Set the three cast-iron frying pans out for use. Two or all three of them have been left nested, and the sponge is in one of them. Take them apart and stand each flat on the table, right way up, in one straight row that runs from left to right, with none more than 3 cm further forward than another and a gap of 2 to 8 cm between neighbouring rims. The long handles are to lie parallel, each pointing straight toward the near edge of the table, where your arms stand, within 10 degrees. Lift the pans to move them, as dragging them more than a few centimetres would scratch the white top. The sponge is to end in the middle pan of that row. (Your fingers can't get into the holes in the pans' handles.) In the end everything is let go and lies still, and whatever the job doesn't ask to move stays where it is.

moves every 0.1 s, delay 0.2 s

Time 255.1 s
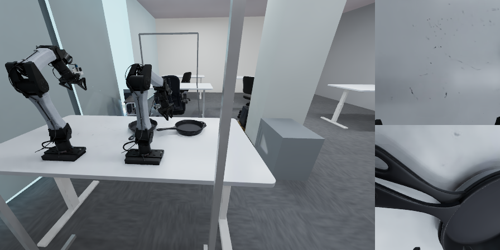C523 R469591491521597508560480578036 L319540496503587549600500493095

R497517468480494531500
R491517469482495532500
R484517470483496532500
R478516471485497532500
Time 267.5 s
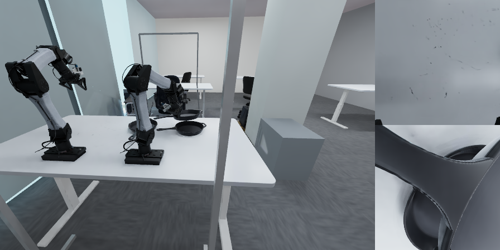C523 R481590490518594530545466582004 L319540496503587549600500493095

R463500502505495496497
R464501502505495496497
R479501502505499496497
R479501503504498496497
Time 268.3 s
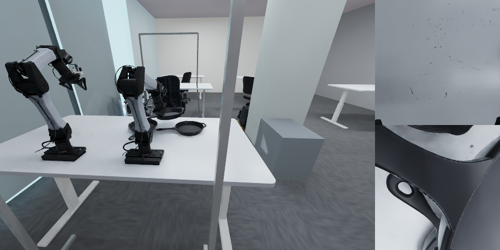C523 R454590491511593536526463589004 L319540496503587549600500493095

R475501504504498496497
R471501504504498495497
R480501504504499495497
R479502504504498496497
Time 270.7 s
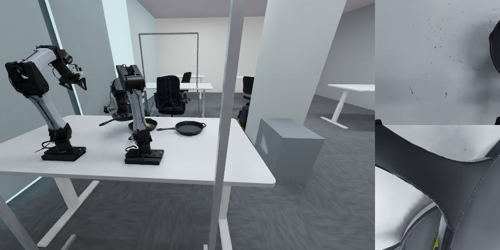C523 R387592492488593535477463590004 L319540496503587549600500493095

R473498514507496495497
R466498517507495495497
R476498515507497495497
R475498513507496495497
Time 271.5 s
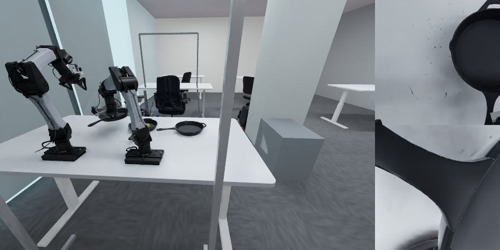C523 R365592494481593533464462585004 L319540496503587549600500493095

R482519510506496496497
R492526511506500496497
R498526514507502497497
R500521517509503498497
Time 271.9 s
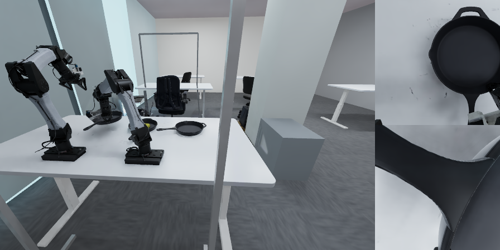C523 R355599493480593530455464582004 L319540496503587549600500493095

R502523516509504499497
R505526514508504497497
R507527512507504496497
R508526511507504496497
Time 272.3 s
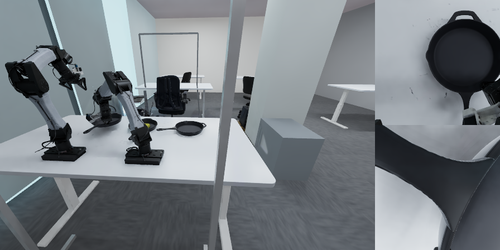C523 R353604494478593530455463581004 L319540496503587549600500493095

R509523511507504496497
R508519511507504496497
R507516512507504497497
R506515513508504497497
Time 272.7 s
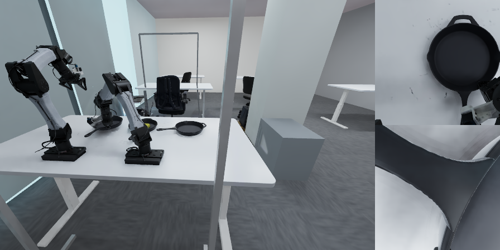C523 R353610494478593530455463581004 L319540496503587549600500493095

R507515512508504497497
R508515511507504496497
R509514511507504496497
R510512510506504495497
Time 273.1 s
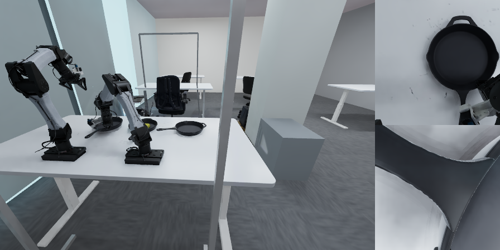C523 R353612495477592531456462581004 L319540496503587549600500493095

R510510510506504495497
R510509510507504496497
R510508510507504496497
R510508510507504496497
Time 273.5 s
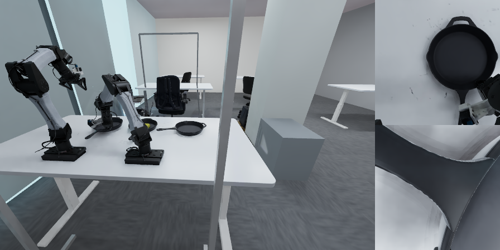C523 R353614495478593531455462581004 L319540496503587549600500493095

R510506510506504495497
R510505509506503495497
R509505508505503495497
R508505506504502496497
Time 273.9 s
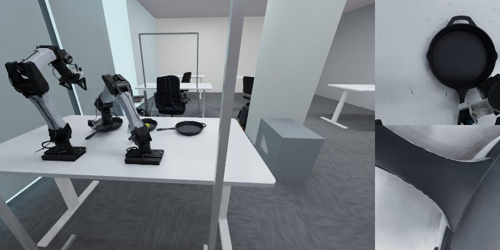C523 R353614495477592532456461581004 L319540496503587549600500493095

R508505505503502496497
R507505503502501496497
R506504501501501497497
R505505500500501497497
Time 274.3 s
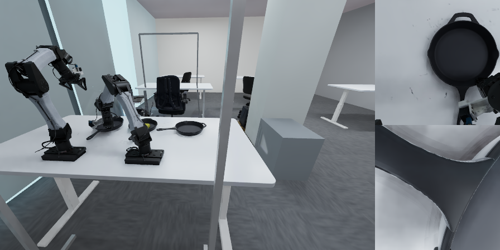C523 R353614497479591536457458580004 L319540496503587549600500493095

R504505499
R504505498
R504505498
R504505498
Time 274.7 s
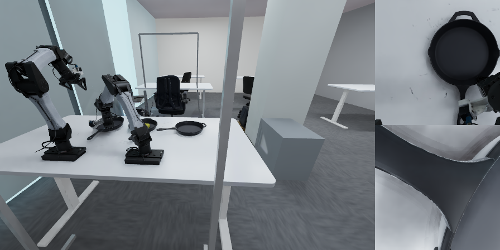C523 R354614498480590538457457579004 L319540496503587549600500493095

R504504498
R504504498
R504504498
R504504498
R504504498
R503504498
R503504498
R503504498
R503503498
R503503498
R503503498
R503503498
R502503498
R502503497
R502503498
R503503498
R503503498
R502503498
R502502498
R506509494497499497497
R509515490494499495497
R513519486492499494497
R516523481490498492497
R518525477489497491533
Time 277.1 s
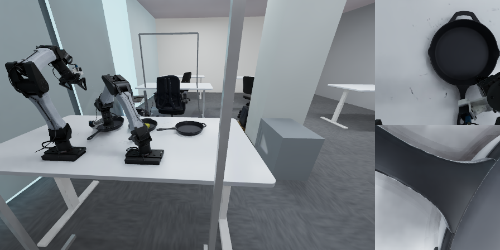C523 R354615498480590538458457580004 L319540496503587549600500493095

R520528474487497490533
R518524471486496492523
R514521465482496495500
R513515461481496496500
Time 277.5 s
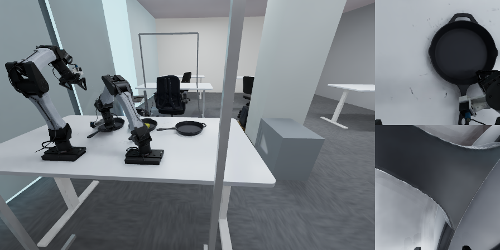C523 R356615500485589543457455579035 L319540496503587549600500493095

R513510458481496497500
R514496455481496498500
R514481452482495500500
R513464455482495501500
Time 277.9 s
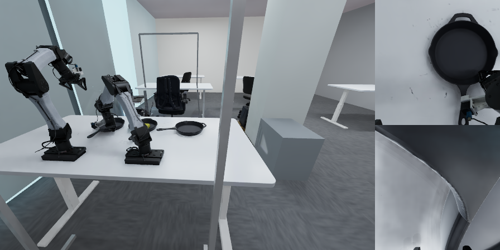C523 R359615500490590543456458579036 L319540496503587549600500493095

R513455458482496501500
R521468463481503501500
R530483465481510500500
R543503467480517500500
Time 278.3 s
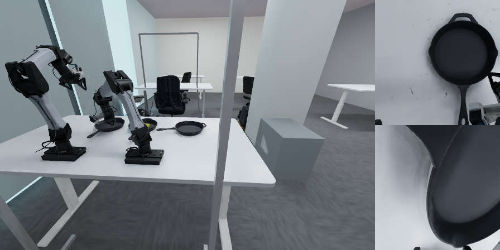C523 R360600498489589544457455578036 L319540496503587549600500493095

R550512471480521501500
R554517474481524502500
R554518473482525503500
R550517474483525504500
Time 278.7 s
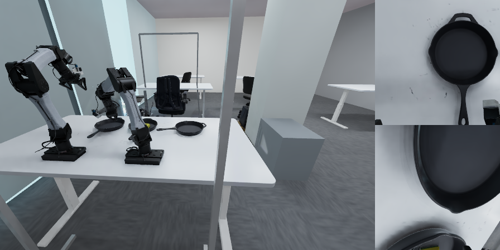C523 R370594499495589546471455585036 L319540496503587549600500493095

R548516474484526505500
R547516474484526505500
R547517474484526506500
R547517473484526506500
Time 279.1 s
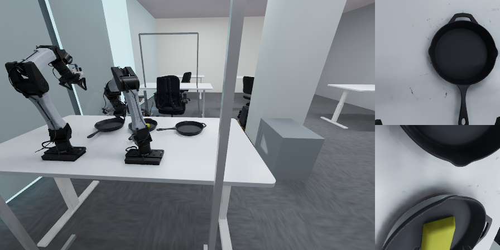C523 R385594502506588546497454589036 L319540496503587549600500493095

R546518473484526506500
R544517473484526507500
R543518473485526507500
R543518472485526507500
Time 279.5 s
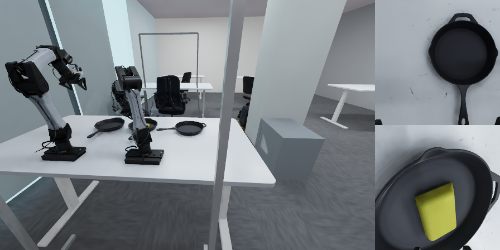C523 R399593506516588545523452585036 L319540496503587549600500493095

R542518472485526508500
R541518472485526508500
R539517472486526509500
R537517472486526509500
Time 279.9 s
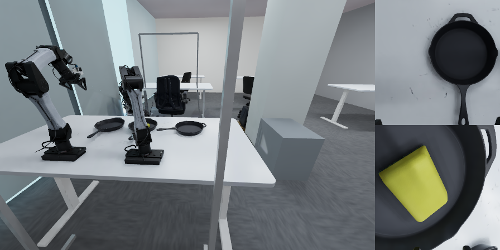C523 R414593509527587540546451574036 L319540496503587549600500493095

R535517474486526509500
R534517476487527510500
R532518478487527510500
R531521478486527510500
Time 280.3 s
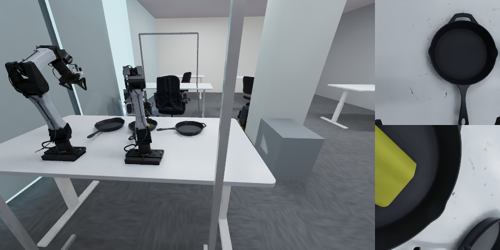C523 R430593510536587534566451557036 L319540496503587549600500493095

R530523477486527511500
R529522477486527511500
R528521477487527512500
R527521478487527512500
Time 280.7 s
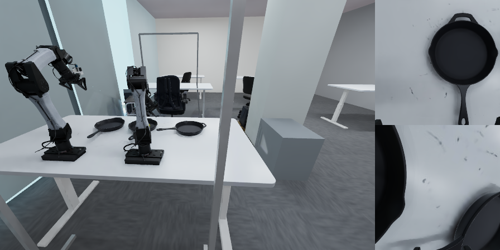C523 R445592514543587525579450535036 L319540496503587549600500493095

R526522478488527512500
R525522477488527513500
R522522477488526513500
R509521475488520513500
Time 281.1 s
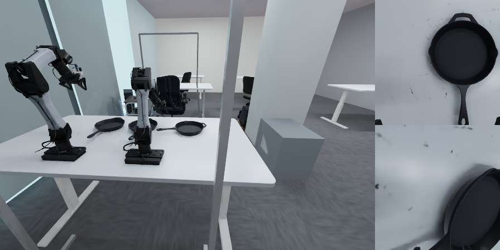C523 R458592516548587516586450513036 L319540496503587549600500493095

R503521475488518514500
R500521474488516514500
R499521475488515514500
R499521474488514514500
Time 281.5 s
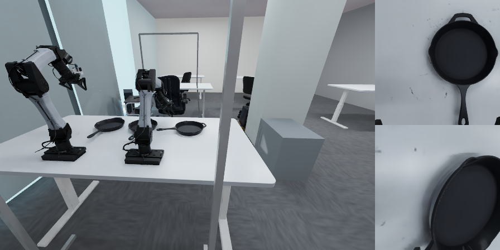C523 R470592519550586506587451491036 L319540496503587549600500493095

R496521473487513515500
R492521474488511515500
R489521475488509515500
R488521474488509515500
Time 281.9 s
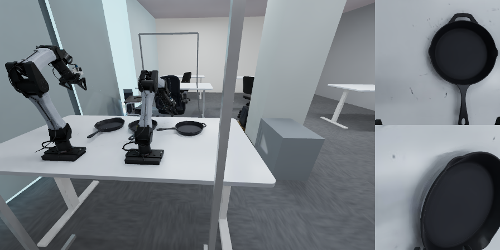C523 R475593520550587502585451481036 L319540496503587549600500493095

R487521475488508515500
R488521475488508515500
R486521474488507515500
R483521474488506515500
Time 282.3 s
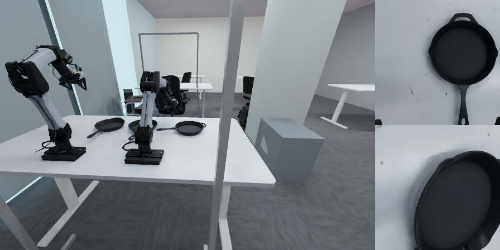C523 R479592520550587499584451475036 L319540496503587549600500493095

R480521474488504515500
R479521474489503515500
R479521475489503515500
R479521475489503515500
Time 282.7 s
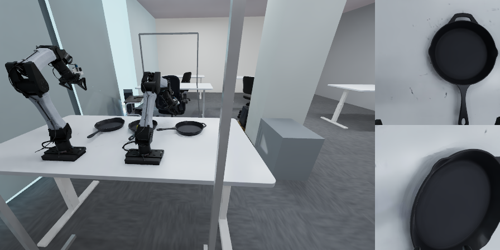C523 R480593520550587497583451472036 L319540496503587549600500493095

R479520476489502515500
R480519479490502514500
R482514483492501512500
R485510489495501510500
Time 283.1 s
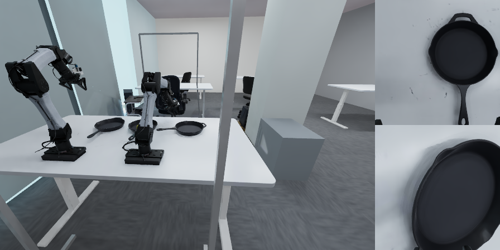C523 R479595517547588492584453473036 L319540496503587549600500493095

R489505494498500507500
R493503498500500505500
R496501500501500503500
R498499502
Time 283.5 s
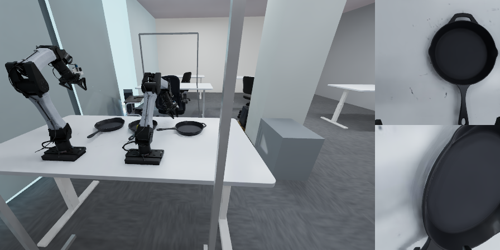C523 R476598514540591486587458475036 L319540496503587549600500493095

R500497502
R501497502
R502497502
R502497502
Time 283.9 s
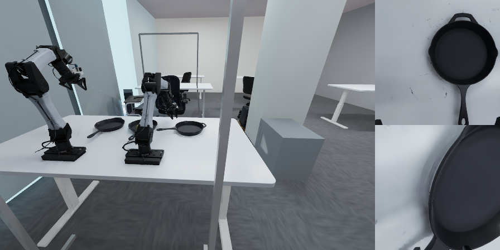C523 R475598513537592486588460474036 L319540496503587549600500493095

R502497502
R501497502
R501497502
R501497502
R501503502
R501509501
R503521499501500499500
R505528497
R505523499
R507520502502500498500
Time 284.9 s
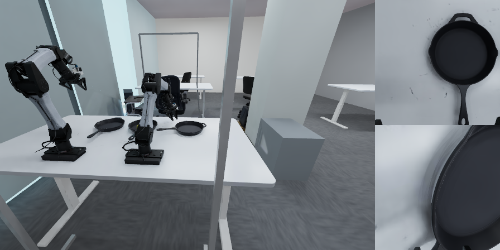C523 R475602513537592486588460474036 L319540496503587549600500493094

R508518504502500498500
R508519501
R508518500
R507518499
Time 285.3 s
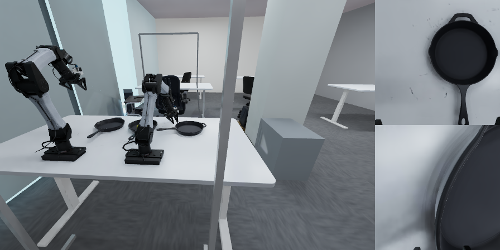C523 R476608512537592487588461472036 L319540496503587549600500493094

R506517499
R505518498
R505519497
R505519496497499499500
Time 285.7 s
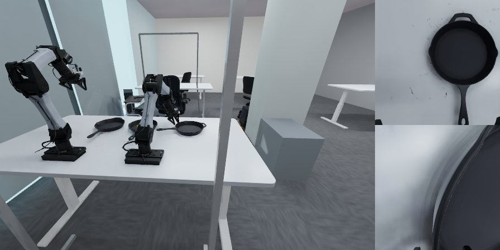C523 R478610513538592489587461471036 L319540496503587549600500493094

R505518496497499499500
R504514497497499499500
R503512498497499499500
R502511497497499499500
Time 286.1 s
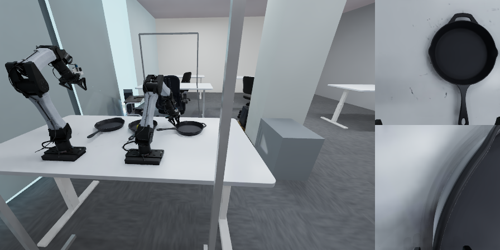C523 R479613512538592489587461471036 L319540496503587549600500493094

R501510497497499499500
R501510497497499499500
R501510496496499499500
R501509496497499499500
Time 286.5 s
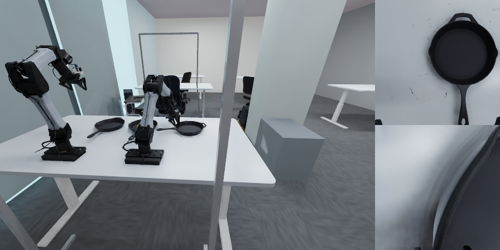C523 R479613513538592490587461471036 L319540496503587549600500493094

R500506497
R500502499
hold
hold
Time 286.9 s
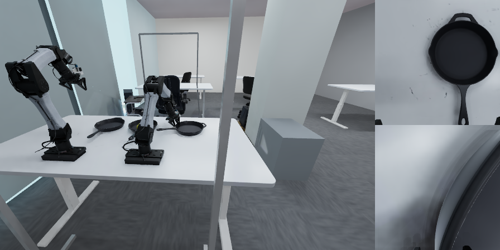C523 R480616511538591487587460473036 L319540496503587549600500493094

hold
hold
R500499500500500500464
R500499500500500500465
R500499500500500500485
